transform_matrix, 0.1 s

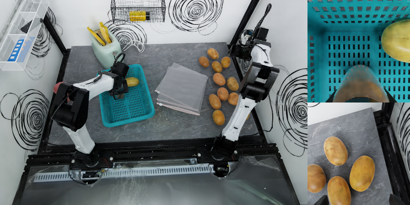R 540 -497 137, 64 6 -76, -15 -97 -20, 77. L 365 185 64, 40 8 -91, 21 -98 0, 47. Camera -198 27 901, 49 -3 -87, -5 -100 1
right matrix: 0.753 -0.146 0.642 0.540 -0.242 -0.968 0.063 -0.497 0.612 -0.203 -0.764 0.137; gripper: 0.077
left matrix: 0.890 0.211 0.405 0.365 0.194 -0.977 0.083 0.185 0.413 0.005 -0.911 0.064; gripper: 0.047

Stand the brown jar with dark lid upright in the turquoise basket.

right matrix: 0.754 -0.145 0.641 0.541 -0.241 -0.968 0.064 -0.496 0.611 -0.203 -0.765 0.135
left matrix: 0.891 0.211 0.402 0.363 0.193 -0.978 0.085 0.186 0.411 0.002 -0.912 0.066; gripper: 0.017
